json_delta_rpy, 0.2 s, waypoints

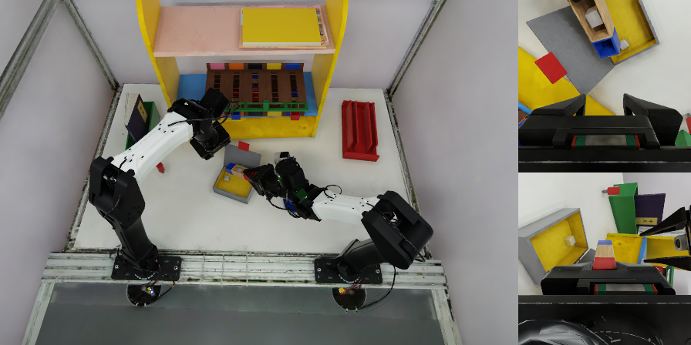R 261 3 135, 52 76 -39, 24 31 92, 24. L 330 100 173, 25 -14 -96, -58 77 -26, 45. Camera -198 -24 969, 49 -1 -87, 1 -100 1

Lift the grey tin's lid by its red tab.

{"right": {"position": {"x": 1.4, "y": 6.3, "z": -42.8}, "rotation": {"roll": 0.1, "pitch": -1.5, "yaw": -1.8}, "grip": 0.20}, "left": {"position": {"x": -0.1, "y": -0.1, "z": 0.1}, "rotation": {"roll": -0.1, "pitch": 0.1, "yaw": 0.0}}}
